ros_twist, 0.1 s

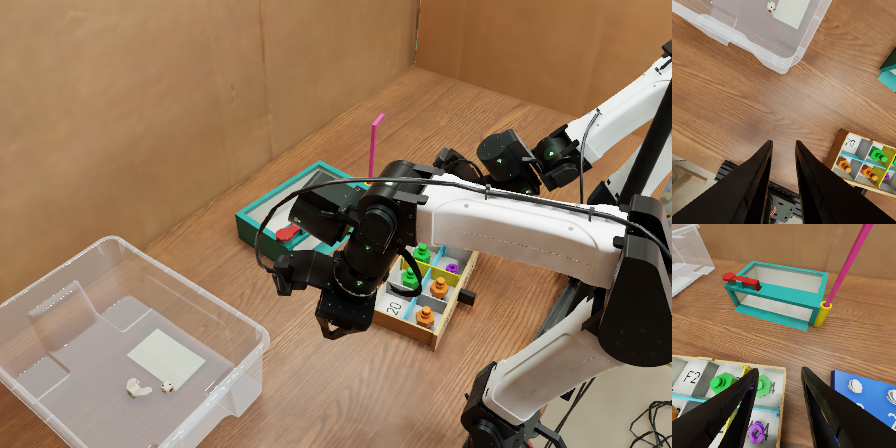R 293 -81 118, 78 23 -59, 28 -96 -1, 45. L 238 305 193, 26 12 -96, 46 -89 1, 25. Camera -44 666 779, 46 -60 -66, -79 -61 0

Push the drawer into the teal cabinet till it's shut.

right_twist: {linear: {x: -0.143, y: 0.078, z: -0.005}, angular: {x: -0.14, y: 0.40, z: 0.04}}
right_gripper: {position: 0.045}
left_twist: {linear: {x: 0.000, y: 0.000, z: 0.000}, angular: {x: 0.00, y: 0.00, z: 0.00}}
left_gripper: {position: 0.024}
